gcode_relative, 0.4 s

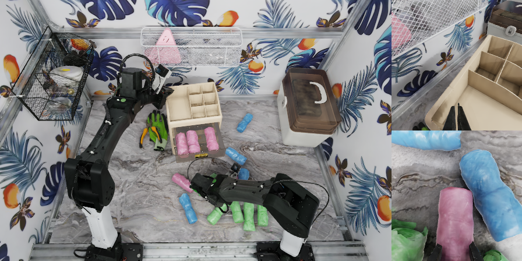R 250 -116 27, 49 -34 -80, -58 -82 0, 26. L 532 113 296, 63 -64 -44, -73 -69 -4, 5. Camera -86 26 944, 56 -1 -83, -1 -100 1

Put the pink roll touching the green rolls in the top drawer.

T1 G91 G1 X8.9 Y-6.7 Z97.8 A-0.4 B-1.3 C8.8 S20.8
T2 G91 G1 X0.1 Y-0.5 Z0.0 A0.0 B0.0 C-0.4 S5.4
